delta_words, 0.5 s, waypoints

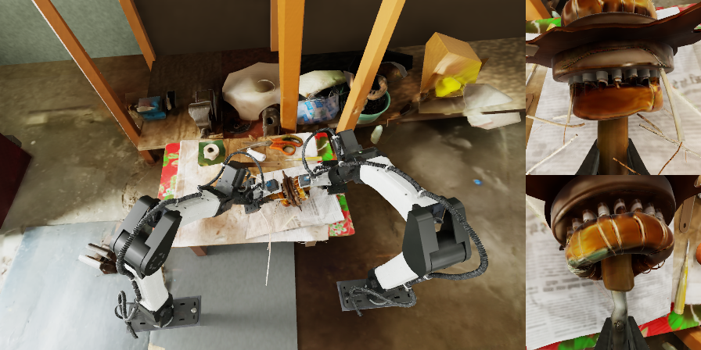R 165 810 428, -35 91 21, -16 -28 95, 13. L 0 856 404, 73 64 24, 18 15 -97, 21. Camera 904, -2 87 50, 100 3 0

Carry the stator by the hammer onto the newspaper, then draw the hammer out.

R left 1 down 5 near 2 tipnear 1 ccw 1 tipright 1 close 13 L left 4 down 8 near 4 tipnear 3 ccw 1 tipleft 2 close 21
